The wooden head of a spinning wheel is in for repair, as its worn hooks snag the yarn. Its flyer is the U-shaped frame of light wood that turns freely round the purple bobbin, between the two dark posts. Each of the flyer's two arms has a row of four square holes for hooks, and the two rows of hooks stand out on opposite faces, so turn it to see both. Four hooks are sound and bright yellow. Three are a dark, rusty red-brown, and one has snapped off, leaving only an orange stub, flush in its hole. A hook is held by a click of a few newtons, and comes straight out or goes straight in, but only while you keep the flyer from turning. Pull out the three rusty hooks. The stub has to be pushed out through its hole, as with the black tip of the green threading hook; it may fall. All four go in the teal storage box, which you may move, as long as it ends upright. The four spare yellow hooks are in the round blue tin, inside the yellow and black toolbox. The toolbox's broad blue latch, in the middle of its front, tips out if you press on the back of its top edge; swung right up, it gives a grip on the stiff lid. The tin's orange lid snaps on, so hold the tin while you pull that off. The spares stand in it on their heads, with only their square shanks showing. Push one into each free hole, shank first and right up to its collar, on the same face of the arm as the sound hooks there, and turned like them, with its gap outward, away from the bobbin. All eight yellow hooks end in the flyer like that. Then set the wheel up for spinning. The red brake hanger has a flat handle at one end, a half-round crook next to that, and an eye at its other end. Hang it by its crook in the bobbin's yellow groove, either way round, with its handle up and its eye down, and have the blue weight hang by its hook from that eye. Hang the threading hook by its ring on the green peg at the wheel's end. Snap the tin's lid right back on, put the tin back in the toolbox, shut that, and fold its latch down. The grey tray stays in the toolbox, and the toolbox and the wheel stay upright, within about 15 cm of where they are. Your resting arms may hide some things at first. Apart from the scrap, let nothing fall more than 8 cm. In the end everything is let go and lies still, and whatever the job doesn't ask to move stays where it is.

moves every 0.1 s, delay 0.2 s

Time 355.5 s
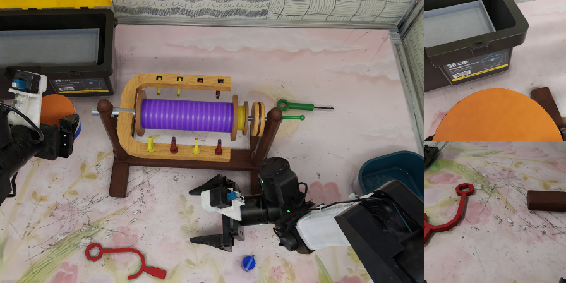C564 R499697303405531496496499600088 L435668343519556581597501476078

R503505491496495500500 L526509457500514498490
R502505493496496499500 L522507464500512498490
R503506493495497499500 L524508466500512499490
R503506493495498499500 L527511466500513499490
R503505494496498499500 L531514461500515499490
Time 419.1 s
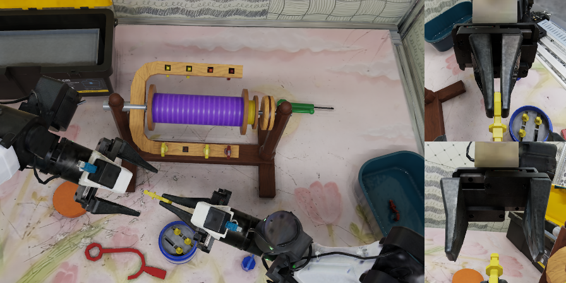C564 R488659300407485533536475590005 L482657302588543477465525410066

R507498499497504500497 L489496505503500499500
R514497499494507499497 L478492510507500499500
R514495502488511496497 L478494512514499498500
R510501507482515492497 L485498509520500498500
R505509513477518489497 L492504505523500498500
R502515518474520487497 L493505507527499497500
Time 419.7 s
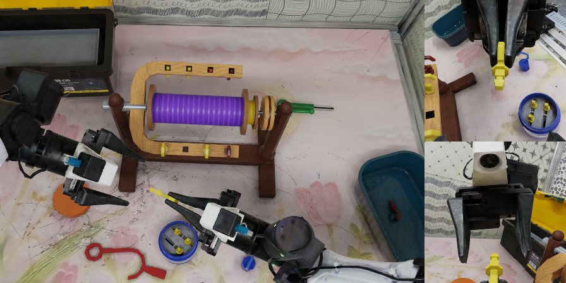C564 R491651299409482537541478588004 L476655306589543483467532411066

R502519521472521485497 L494505511529499497500
R504520520472522485497 L494505515530498497500
R507518519473522485497 L494505517531498497500
R509518517474522486497 L494505517531497497500
R510517516475522486497 L494503518531497497500
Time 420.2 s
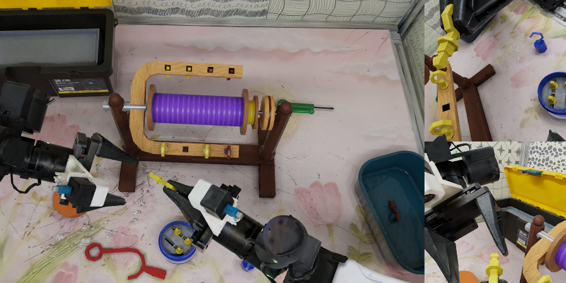C564 R490645302417499556556495583004 L474658307590543495469557424066

R511516514475522487497 L494502518532497497500
R511516513476522487497 L494502519532497497500
R511520513475522487497 L494501519533496497500
R511524512475522486497 L494500519533496497500
R512523510476521486497 L494499520533496497500
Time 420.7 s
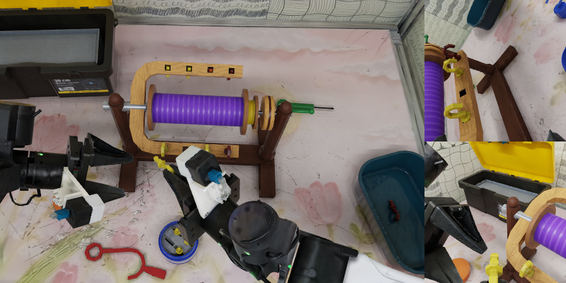C564 R491641307433523570573509567004 L472662311592538511474579445066

R513522509477521486497 L494497521534496497500
R514522507477521487497 L494496520534496497500
R515523507477521487497 L493495519535496497500
R516523506477521487497 L493493519535496497500
R517523506478522487497 L493492519536497497500
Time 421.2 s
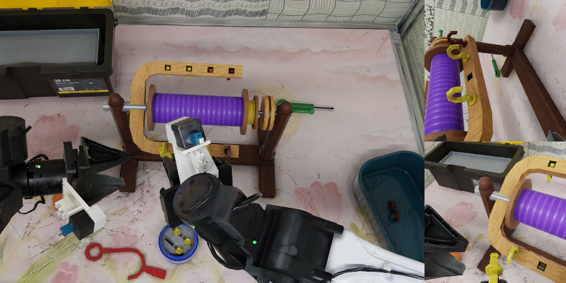C564 R491642311452548573587516546004 L470666315592529526478594472066

R518523506478522486497 L494491519536497497500
R520523506478522486497 L494493517535497496500
R522522506478522485497 L494492515535497496500
R522522505478521485497 L494489514536498496500
R521523503477520485497 L495486514536498496500
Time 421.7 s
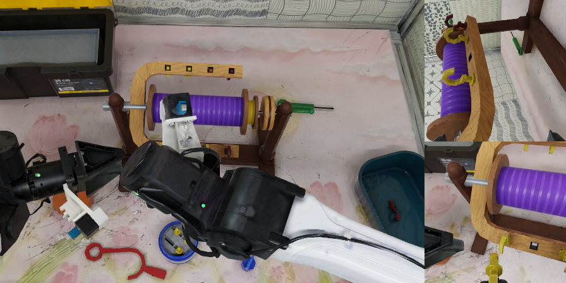C564 R490643314472569567596517522004 L468669321591516537481598503066

R521532504479516484497 L503483513531498496500
R521537504482512484497 L510481511524498497500
R520538503485508485497 L513479509518498497500
R515530502489505488497 L511482508513498498500
R511519501493504491497 L509486510509497498500
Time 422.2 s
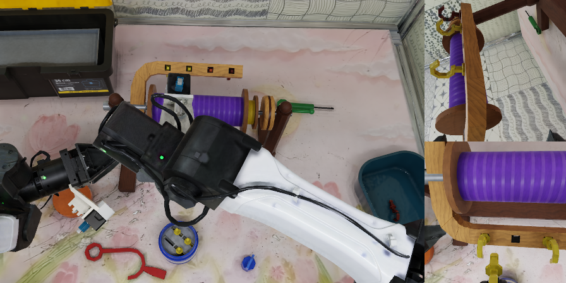C564 R492648318492584554600509501004 L469670326591503540484594531066

R509513499495503493497 L508488512506496499500
R509510499497502494497 L509490511505497499500
R509511500497502494497 L508492510504497499500
R509511500497502494497 L507494510503497499500
R509511500497502494497 L508494510503496499500
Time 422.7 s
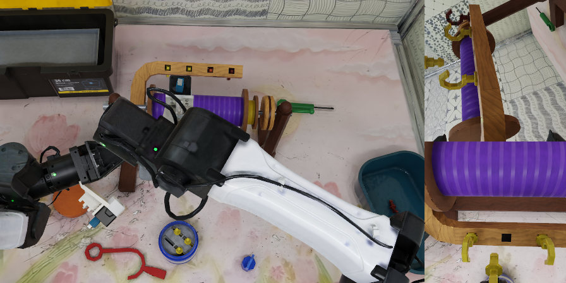C564 R494652319497587549600505499004 L473668327592499539485592537066

R508511500497502494497 L507493510503496499500
R505509500498502495497 L504493509503496499500
R503505500499501497497 L501494508503497499500
L500494506503497499500
R501497501 L500494506503497499500
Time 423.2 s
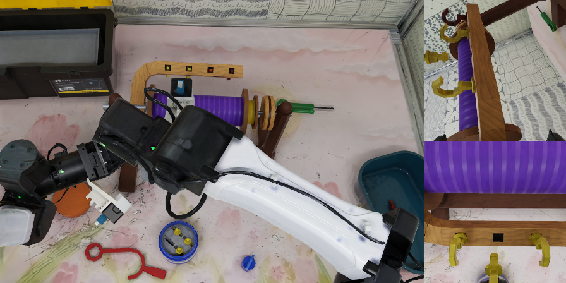C564 R495655319501588547600500497004 L475668328592499540485592537066

R500497501 L500494504503498499500
R500497501 L500495503
R500497501 L500497502
R500497501
R500497501
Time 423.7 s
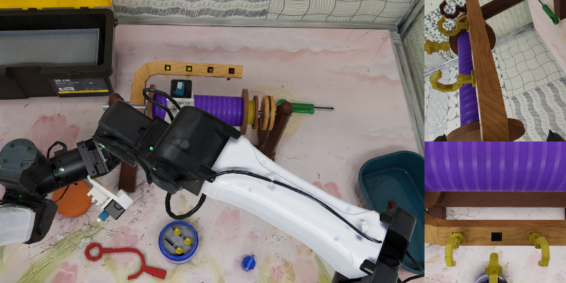C564 R495655318502589546600499497004 L475667330591498542484591539066

R500497501
R500498501
hold
hold
R501501502 L502501498501501500460
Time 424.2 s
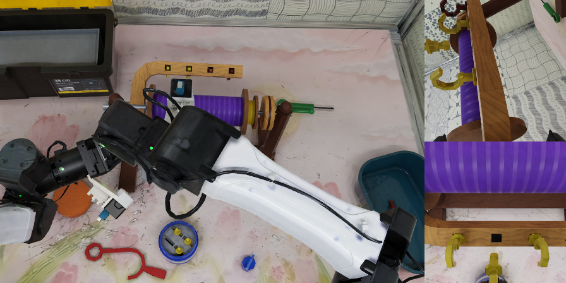C564 R495655319502588547600499497004 L475666330591497542484591539066

R502503504 L503501497501501501460
R503503504 L503500497501501501460
R503505505 L501500498501501501473
R502506505 L500500499501500501482
R501507504 L500500499501500501482
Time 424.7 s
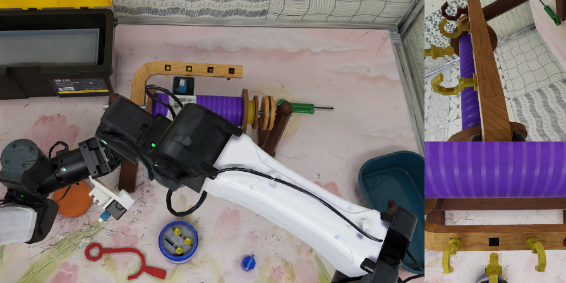C564 R496655320503588547600499496004 L476667330591497541485591539018

R501507504 L500500499501500501482
R500506502
R500503501
hold
hold
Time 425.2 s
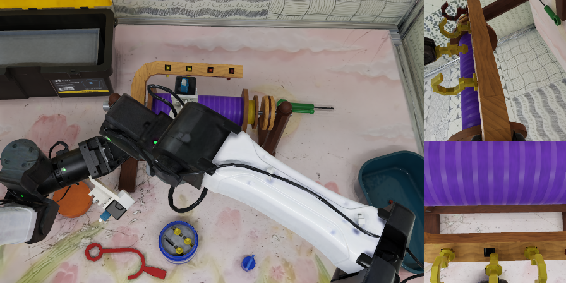C564 R497658322504588547600498495004 L476667330591497541485591539019

hold
R500498498
R499498498
hold
R499502499
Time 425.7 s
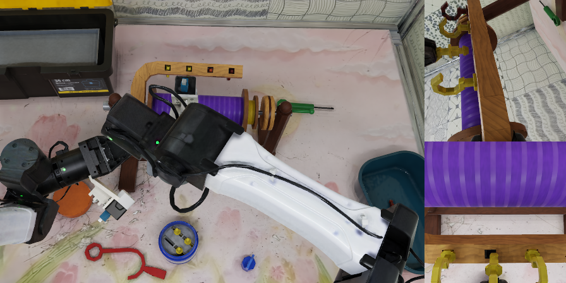C564 R497657322503588548600499496004 L476666330591498541485591539019

R499501499
hold
hold
R499503500
R498505500
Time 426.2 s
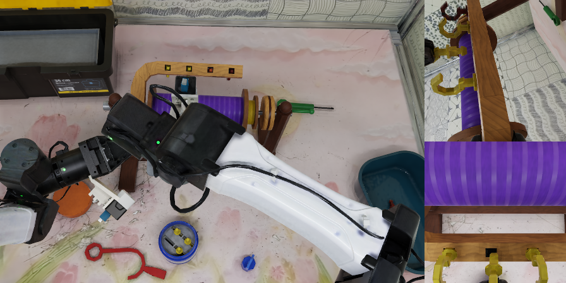C564 R497657322502588547600499497004 L476666330591498541484591539019

R498507501499500499497
R497508501
R497508502499500498497
R497510502499500497497
R497513503
